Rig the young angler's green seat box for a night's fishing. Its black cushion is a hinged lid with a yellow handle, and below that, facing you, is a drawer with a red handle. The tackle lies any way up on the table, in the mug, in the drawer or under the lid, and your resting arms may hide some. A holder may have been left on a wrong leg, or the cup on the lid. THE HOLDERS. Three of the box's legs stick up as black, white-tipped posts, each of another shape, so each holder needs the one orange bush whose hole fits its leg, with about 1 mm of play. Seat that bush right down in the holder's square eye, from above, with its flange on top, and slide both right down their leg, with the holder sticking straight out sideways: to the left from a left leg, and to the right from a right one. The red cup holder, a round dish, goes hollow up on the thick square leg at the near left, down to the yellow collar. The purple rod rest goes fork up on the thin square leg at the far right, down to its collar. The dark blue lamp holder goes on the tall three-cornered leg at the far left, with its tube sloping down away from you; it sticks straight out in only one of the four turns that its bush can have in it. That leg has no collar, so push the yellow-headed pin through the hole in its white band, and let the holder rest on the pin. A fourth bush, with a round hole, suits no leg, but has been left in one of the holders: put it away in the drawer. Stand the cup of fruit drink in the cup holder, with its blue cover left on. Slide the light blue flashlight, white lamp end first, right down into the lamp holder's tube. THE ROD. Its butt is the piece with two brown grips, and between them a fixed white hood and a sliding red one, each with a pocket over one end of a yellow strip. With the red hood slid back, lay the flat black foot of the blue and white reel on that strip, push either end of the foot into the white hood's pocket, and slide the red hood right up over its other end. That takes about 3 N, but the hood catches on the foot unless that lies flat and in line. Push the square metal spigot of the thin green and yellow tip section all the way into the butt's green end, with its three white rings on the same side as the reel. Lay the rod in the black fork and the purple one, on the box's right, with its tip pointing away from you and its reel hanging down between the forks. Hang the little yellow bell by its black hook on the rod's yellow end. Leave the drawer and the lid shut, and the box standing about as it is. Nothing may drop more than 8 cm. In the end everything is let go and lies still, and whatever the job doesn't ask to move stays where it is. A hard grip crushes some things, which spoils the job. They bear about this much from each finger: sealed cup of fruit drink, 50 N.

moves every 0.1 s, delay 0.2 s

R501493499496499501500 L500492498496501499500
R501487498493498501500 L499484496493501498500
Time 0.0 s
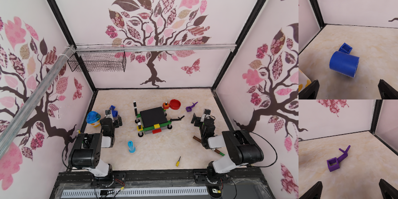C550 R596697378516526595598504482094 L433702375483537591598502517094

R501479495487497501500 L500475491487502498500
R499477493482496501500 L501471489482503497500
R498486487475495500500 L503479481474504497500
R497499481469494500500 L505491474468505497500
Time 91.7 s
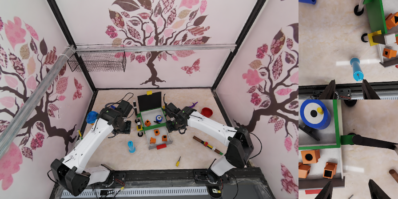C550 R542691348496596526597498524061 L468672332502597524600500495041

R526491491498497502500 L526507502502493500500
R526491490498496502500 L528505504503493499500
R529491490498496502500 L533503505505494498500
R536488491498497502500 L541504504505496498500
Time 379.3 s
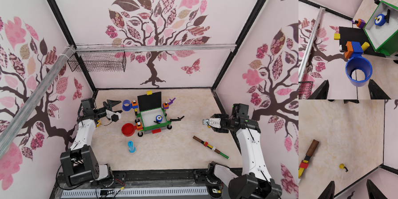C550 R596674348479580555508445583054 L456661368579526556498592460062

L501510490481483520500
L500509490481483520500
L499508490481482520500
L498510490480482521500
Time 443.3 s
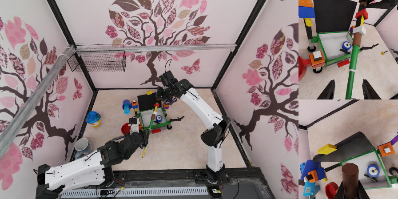C550 R516656383464582545589545490019 L497665328542549577589463474043

R501509499497499498490 L508494511507503500500
R501502499 L503496513505500499500
L501496515505498499500
L500497515504497499500
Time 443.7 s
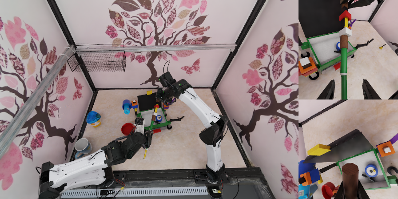C550 R516660383465584542590542490019 L502665328547547575588470463043

L500497515504497498500
L500497513504497498500
L499496510504497498500
L499494508503498498500
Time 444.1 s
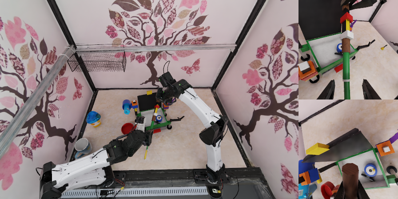C550 R516660383466584541590542490019 L502666331547546575588471463043

L498494507503497498500
L498494507503497498500
L498494507503497498500
L498495507503497498500
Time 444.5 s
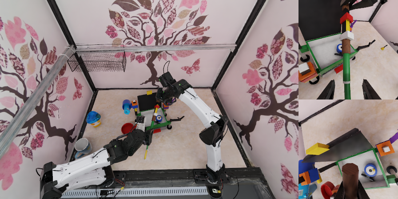C550 R516660383466584541590542490019 L503666331547546575588471462043

L498497505502497499500
L498499503
L498500502
hold
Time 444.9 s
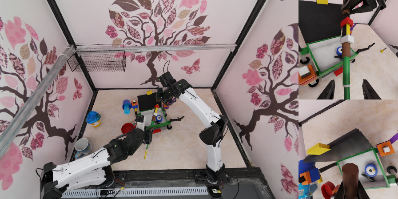C550 R516660383465584541590542490019 L503665333547544577588470463043

hold
hold
hold
L504508508500500499500
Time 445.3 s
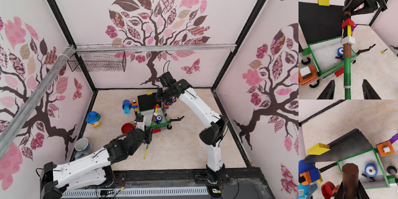C550 R516660383465584541590542490019 L502665333546543578588471464043

L507513514501500498500
L508513514
L512507511501503497500
L514499510502503495500
L514499510502503496500
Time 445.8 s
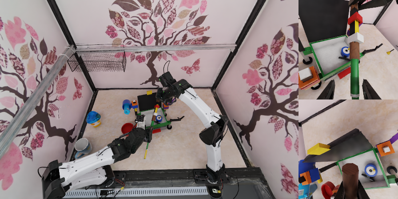C550 R516660383465584541590542490019 L502671337543544579590472467043

L512501509501503497500
L511500507501503497500
L510499506501503497500
L510499505500503497500
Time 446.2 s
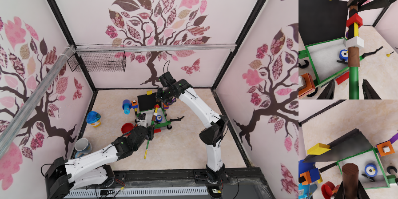C550 R516660383465584541590542490019 L505672341544542579590471466043

L510500505500503498500
L510500505500503498500
L509498502500503498500
L507495501501503498500
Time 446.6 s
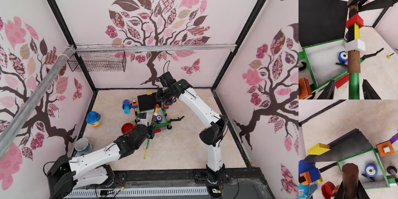C550 R516660383465584541590542490019 L506673343544542579589470466043

L506494500501503498500
L505494499500503498500
L505495499500503498500
L505496499500503498500
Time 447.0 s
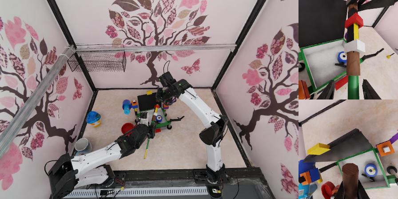C550 R516660383465584541590542490019 L507673344545542579589470466043

L504496499
L503496500
L502496500
L501496500
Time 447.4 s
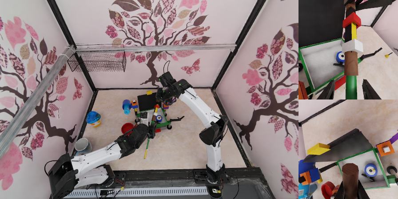C550 R516660383465584541590542490019 L508673344547542578588469464043

L501496500
L500496501
L501496501
L501496500
L500497500
hold
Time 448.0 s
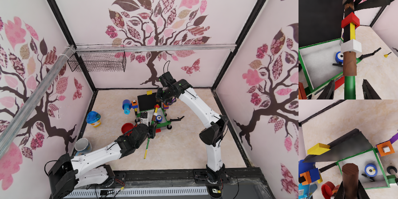C550 R516660383465584541590542490019 L508673344547541578588469463043

hold
L500500500500500500460
L500500500500500500460
L500500500500500500480
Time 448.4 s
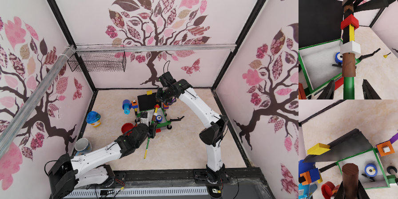C550 R516660383465584541590542490019 L508672344547541578588468463032

L500500500500500500486
L500500500500500500486
L499500500500500500486
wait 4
R500500500500500500528
R500500500500500500528
R500500500500500500523
